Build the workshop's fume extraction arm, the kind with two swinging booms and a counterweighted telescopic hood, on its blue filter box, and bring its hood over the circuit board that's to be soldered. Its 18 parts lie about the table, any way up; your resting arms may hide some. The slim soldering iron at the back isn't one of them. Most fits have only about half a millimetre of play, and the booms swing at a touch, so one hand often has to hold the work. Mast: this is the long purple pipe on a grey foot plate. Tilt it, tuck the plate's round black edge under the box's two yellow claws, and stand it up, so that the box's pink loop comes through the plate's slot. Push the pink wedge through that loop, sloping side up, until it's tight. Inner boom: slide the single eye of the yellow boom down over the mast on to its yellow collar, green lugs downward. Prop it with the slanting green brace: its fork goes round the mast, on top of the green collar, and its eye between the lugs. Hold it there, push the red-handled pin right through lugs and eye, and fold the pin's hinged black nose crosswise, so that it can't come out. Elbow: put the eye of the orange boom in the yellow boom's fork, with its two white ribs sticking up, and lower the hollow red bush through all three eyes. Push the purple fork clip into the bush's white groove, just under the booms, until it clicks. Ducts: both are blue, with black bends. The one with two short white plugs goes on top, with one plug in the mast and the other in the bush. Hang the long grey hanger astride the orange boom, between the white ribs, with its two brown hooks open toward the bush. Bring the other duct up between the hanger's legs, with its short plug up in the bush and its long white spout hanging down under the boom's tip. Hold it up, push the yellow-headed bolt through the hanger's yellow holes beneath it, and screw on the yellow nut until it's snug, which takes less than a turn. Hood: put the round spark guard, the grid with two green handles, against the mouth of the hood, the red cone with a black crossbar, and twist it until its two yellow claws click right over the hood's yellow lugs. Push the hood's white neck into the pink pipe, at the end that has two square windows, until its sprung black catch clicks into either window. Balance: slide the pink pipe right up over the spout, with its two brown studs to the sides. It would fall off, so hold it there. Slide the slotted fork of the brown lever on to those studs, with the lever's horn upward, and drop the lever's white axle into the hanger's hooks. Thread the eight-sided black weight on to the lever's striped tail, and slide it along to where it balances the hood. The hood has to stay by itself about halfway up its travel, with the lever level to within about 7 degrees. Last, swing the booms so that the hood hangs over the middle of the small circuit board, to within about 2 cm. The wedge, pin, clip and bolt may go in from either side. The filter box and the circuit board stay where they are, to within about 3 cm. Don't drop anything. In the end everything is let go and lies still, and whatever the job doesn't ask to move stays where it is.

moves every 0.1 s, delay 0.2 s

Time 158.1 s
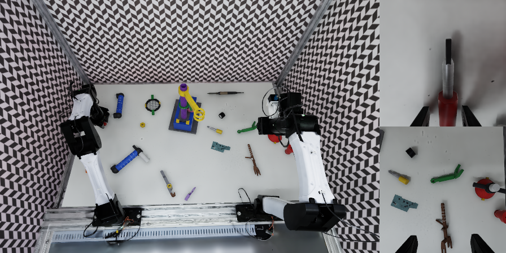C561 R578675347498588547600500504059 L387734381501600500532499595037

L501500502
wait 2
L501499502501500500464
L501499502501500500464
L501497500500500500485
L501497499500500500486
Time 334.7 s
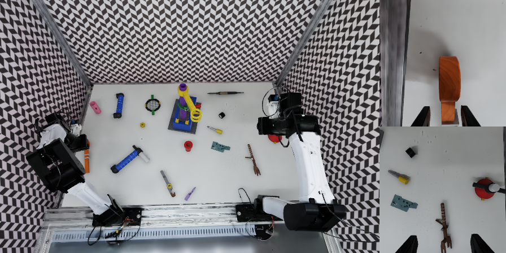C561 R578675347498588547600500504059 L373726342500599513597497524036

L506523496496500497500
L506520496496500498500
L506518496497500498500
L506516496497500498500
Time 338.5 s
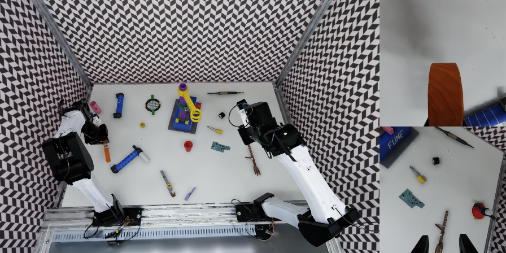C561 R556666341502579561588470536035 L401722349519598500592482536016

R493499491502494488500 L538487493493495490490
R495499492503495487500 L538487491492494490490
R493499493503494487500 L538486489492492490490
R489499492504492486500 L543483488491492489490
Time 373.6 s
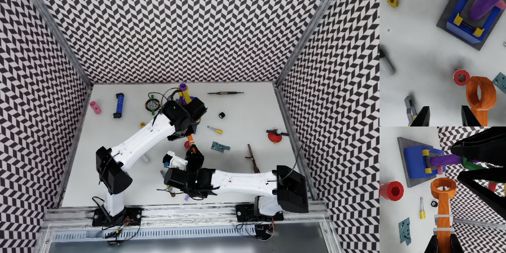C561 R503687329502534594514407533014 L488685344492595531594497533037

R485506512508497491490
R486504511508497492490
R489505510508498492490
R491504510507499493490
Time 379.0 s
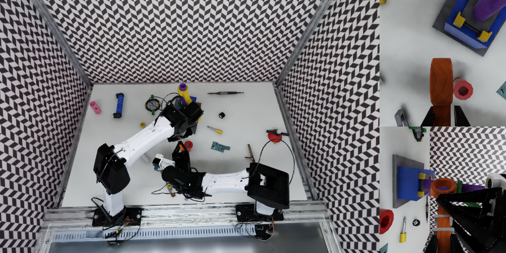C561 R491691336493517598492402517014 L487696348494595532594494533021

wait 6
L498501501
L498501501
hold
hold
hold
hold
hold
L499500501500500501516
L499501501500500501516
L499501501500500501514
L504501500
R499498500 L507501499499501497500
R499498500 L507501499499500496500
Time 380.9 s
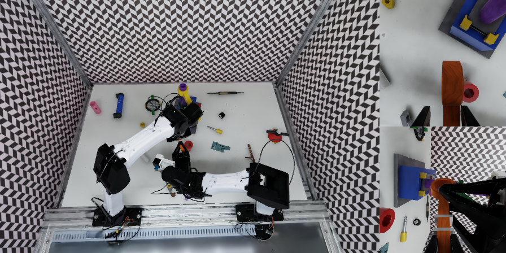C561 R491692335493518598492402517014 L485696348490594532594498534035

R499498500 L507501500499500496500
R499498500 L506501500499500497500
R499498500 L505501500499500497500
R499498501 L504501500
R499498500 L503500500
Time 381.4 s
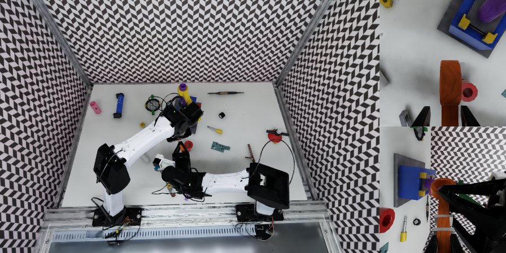C561 R491692335494518598492402517014 L486696347491594532594497533035

hold
hold
hold
L501494498
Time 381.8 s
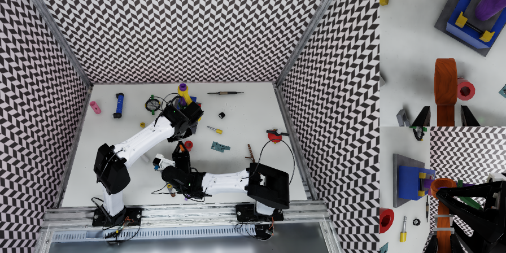C561 R491692336493518598492402517014 L487697347493595531594496533035

L502488495
L501483494
L500481492
L499482490
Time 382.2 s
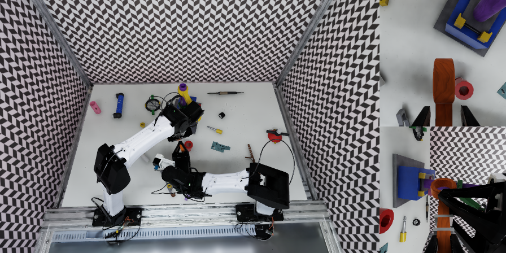C561 R491692336493517598492402517014 L487695348494595532594495533035

L498482489
L497482489
L496483489498500503500
L496489491498500503500
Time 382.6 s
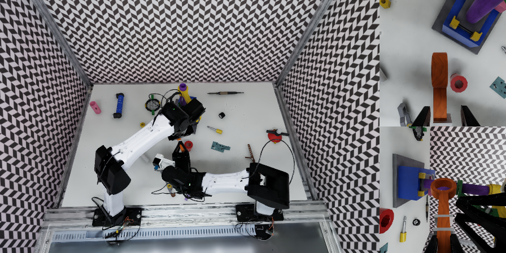C561 R491692336493517598492402517014 L489689346495594533594493533035

L495495493498500503500
L495499494498500503500
L496500495
L498500496
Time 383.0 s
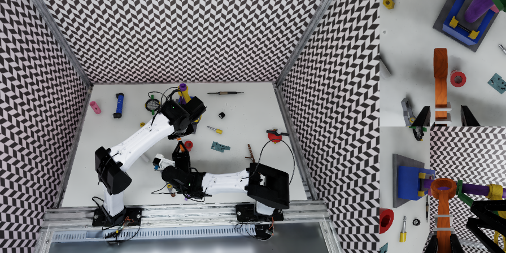C561 R491692336493517598492402517014 L489685345495595532594494533035

L498499497
L499499498
L499499499
hold
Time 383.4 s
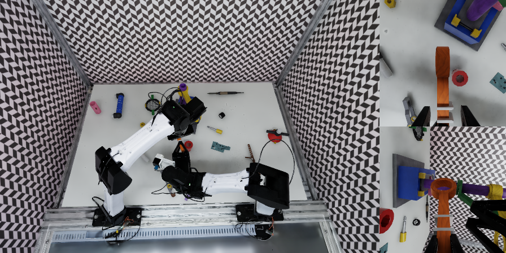C561 R491692336493517598492402517014 L488685344494595531594495533035

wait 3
L499506503
L498512505501500501500
L497519506500501502500
L496522507
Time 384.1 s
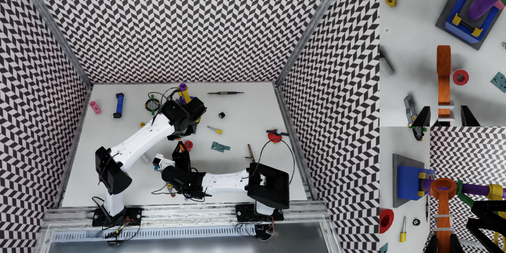C561 R491692336493517598492402517014 L488686344493595531594496533035

L498515508
L498513508
L497512509
L495514508
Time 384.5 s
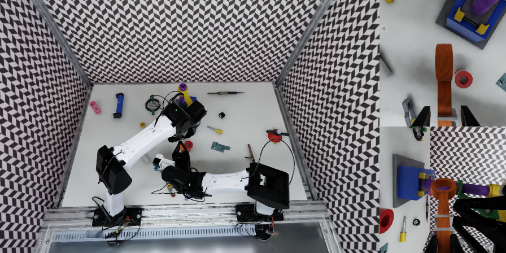C561 R491692336493517598492402517014 L488690344492595530595497533035

L495512508
L496511508
L496511508
L495511507
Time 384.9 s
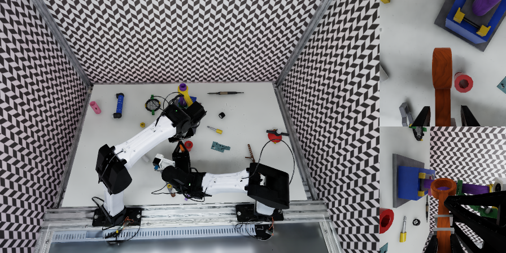C561 R491692336493517598492402517014 L488693345492595530595497533035

L495510506
L495507505
L496505504
L495505503
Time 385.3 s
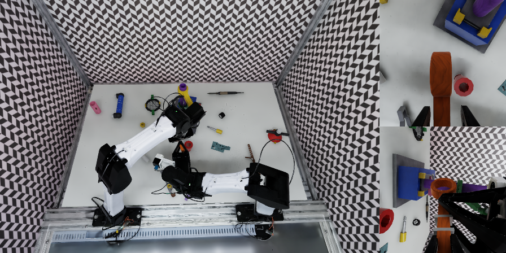C561 R491692336493517598492402517014 L488695346493595531595497532035

L495505503
L495505503
L495503503
L497501502
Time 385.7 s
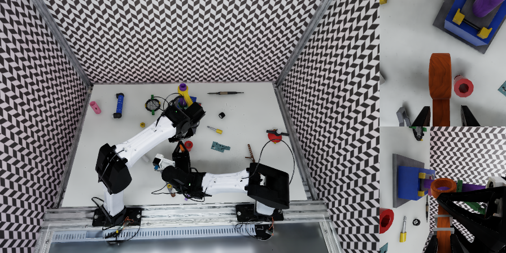C561 R491692336493517598492402517014 L488696347493595531595497532035

hold
hold
hold
L500498500
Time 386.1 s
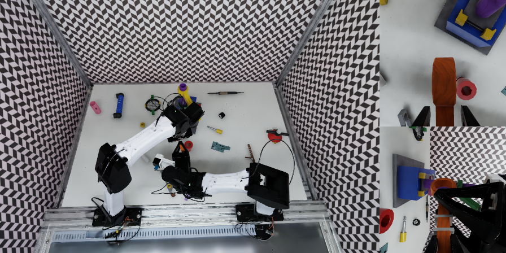C561 R491692336493517598492402517014 L487697347492595530595498532035

L499498499
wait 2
L500498500
L500498500
L500498500501500500465
L500498500501500500465
L499498499500500501481
L498498499500500501481
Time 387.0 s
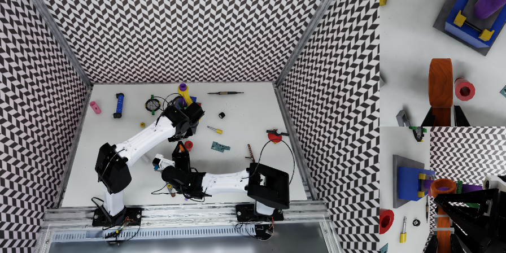C561 R491691335493517598492402517014 L488697348493595531595497532021

L499498499500500501481
L499498499
L499498500
L499498500
L499498500
L499498500
L498498500
L499498500
L499498500
hold
R501502500
R502502500
R502502501
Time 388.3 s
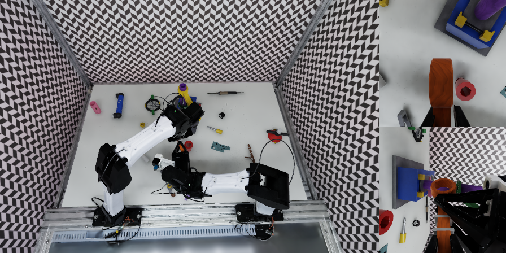C561 R491691335493517598493402517014 L487697348492595531595497532021

R502503501
R501503500 L500500500500500500516
R502503500 L500501500500500500516
R502503500 L501501500500500500515
R500502500 L504502500
L504502501
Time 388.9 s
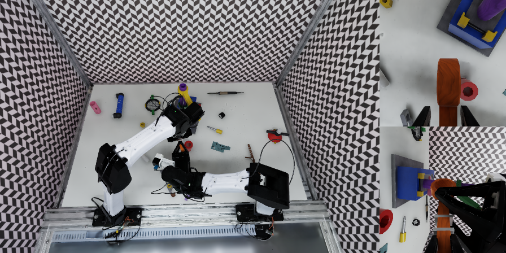C561 R491691336494517598493402517014 L486696347490594531595499532035

L504502501
L503502501
L503502500
L503502500
L502502499
L502502499
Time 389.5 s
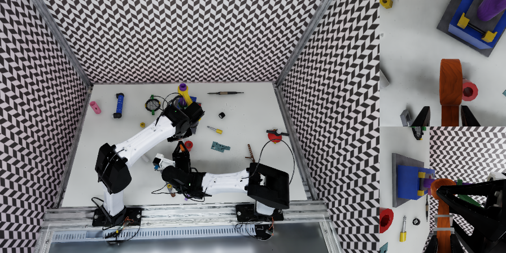C561 R492691336494517598492402517014 L486696347490594532595499532036

L501502499
L501502498
L500502499
L500502499
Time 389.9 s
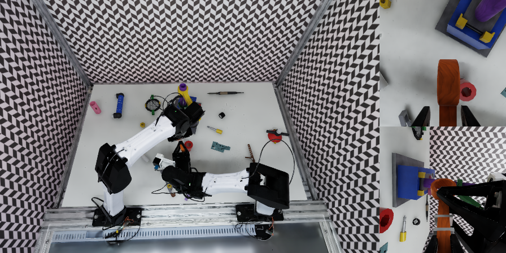C561 R492691336494517598492402517014 L487696348491594532595498532036

L499502499
hold
hold
hold
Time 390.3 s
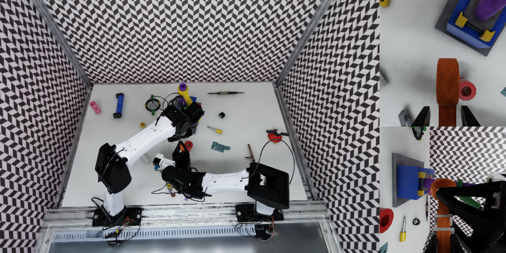C561 R492692336494517598492402517014 L487697347491595531595498532036

L501494498
L502488495
L502483494
L503478493
L503477493
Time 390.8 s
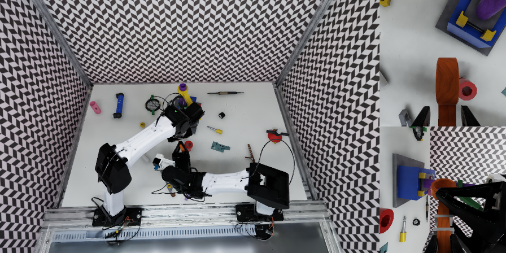C561 R491692336494517598492402517014 L487696347491595531595498532036

L501477492
L500478492
L500479491
L499486493
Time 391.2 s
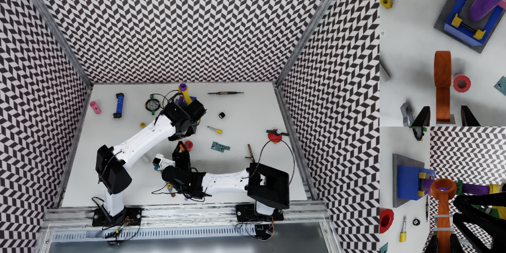C561 R491692336494517598492402517014 L488691346493594532595497532036

L498494495
L498499497
hold
hold
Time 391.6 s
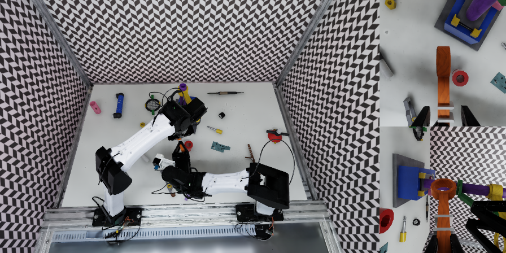C561 R491692336494517598492402517014 L488685344493594532595496532036

hold
hold
hold
L501503501
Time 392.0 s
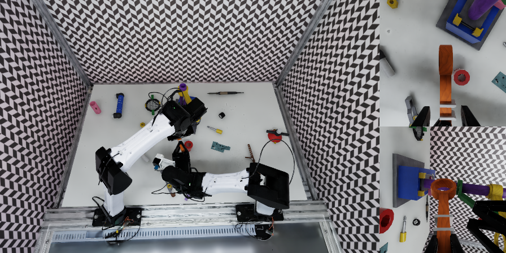C561 R491692336494517598492402517014 L488685344493595532595497532036

L500503501
L500502502
hold
hold
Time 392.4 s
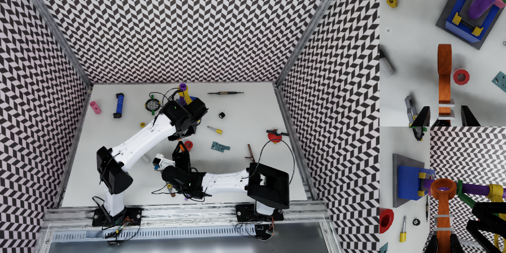C561 R491692336494517598492402517014 L488685343492595531595497532036

hold
hold
L499506503500501500500
L498512506
